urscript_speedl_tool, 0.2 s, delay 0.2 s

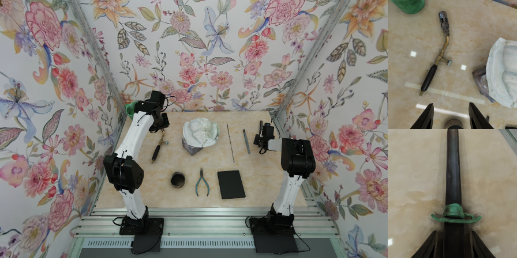R 447 886 639, 22 72 66, 95 0 -31, 39. L -176 649 555, -3 91 42, 96 -9 28, 40. Camera 901, 0 77 64, 100 0 0

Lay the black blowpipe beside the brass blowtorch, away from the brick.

speedl(in_tool([-0.006, 0.011, -0.025, 0.00, -0.31, 0.10]), a=5) # right
rq_move(255) # right
speedl(in_tool([0.000, 0.000, 0.000, 0.00, 0.00, 0.00]), a=5) # left
rq_move(144) # left
